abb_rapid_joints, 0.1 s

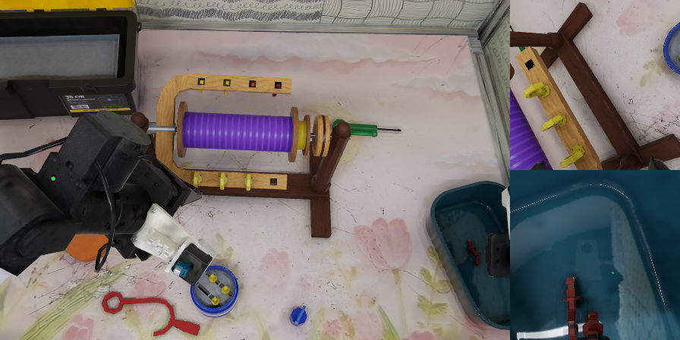R joints -43 73 42 -39 -13 -37, 220 -455 65, 37 -6 -93, -7 -100 4, 5. L joints -44 73 76 -56 10 88, 223 58 243, 27 -53 -80, -62 53 -57, 56. Camera -3 -11 843, 43 -4 -90, -1 -100 4
T_ROB_R: MoveAbsJ [-43.3,73.1,41.5,-39.0,-12.8,-37.3], vmax, fine, tool0;
T_ROB_R: g_MoveTo 4.8;
T_ROB_L: MoveAbsJ [-44.4,73.3,75.5,-56.4,9.5,88.4], vmax, fine, tool0;
T_ROB_L: g_MoveTo 55.7;

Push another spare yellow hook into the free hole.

T_ROB_R: MoveAbsJ [-44.0,73.6,40.1,-37.6,-16.0,-38.5], vmax, fine, tool0;
T_ROB_R: g_MoveTo 0.0;
T_ROB_L: MoveAbsJ [-51.3,82.3,82.2,-68.1,0.9,77.9], vmax, fine, tool0;
T_ROB_L: g_MoveTo 56.3;
